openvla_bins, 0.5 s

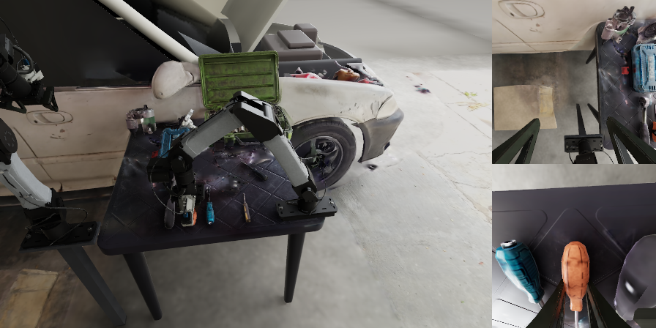R -183 155 933, 1 77 64, -99 8 -8, 28. L -649 -173 871, -5 42 90, 99 -8 9, 92. Camera 730, 0 -77 -64

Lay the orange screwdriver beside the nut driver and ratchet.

128 129 128 129 127 127 0 128 128 128 128 128 128 255
